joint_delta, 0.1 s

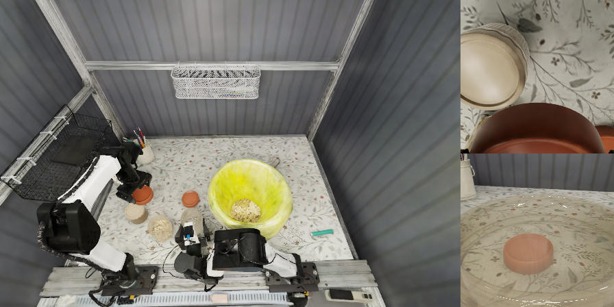R joints 88 128 49 64 80 13, 177 77 78, 99 14 -6, 14 -99 2, 84. L joints -2 92 80 -78 0 -67, 283 297 153, -1 0 -100, 91 -42 -1, 84. Camera -130 -71 883, 65 -1 -76, -2 -100 0

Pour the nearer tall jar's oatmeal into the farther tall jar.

R498557501558490506486 L500500500500500500486
